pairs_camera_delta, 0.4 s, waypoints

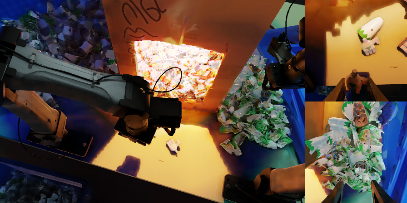R 352 -46 657, -4 31 95, 99 -8 7, 45. L -45 100 661, -5 43 90, 92 37 -13, 34. Camera 717, 0 -43 -90

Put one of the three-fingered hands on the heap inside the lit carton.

R: position x=+0 y=+0 z=+0 grip=+1 | L: position x=+7 y=-4 z=-10 rotation rx=-0.2 ry=+1.9 rz=-0.8 grip=-5
